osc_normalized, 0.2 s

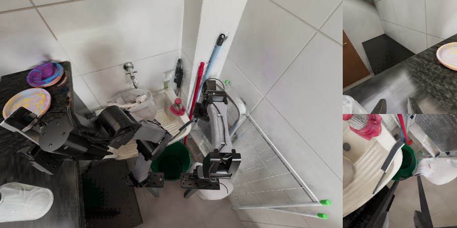R 280 -134 234, 24 9 -97, -25 -96 -15, 31. L -30 351 575, 2 99 -16, 97 -5 -23, 26. Camera -150 3 939, 53 1 -85, 3 -100 0

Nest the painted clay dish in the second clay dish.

[0.005, 0.053, -0.077, 0.024, 0.052, -0.064, 0.35, 0.148, 0.050, -0.038, -0.035, 0.089, -0.212, 0.46]
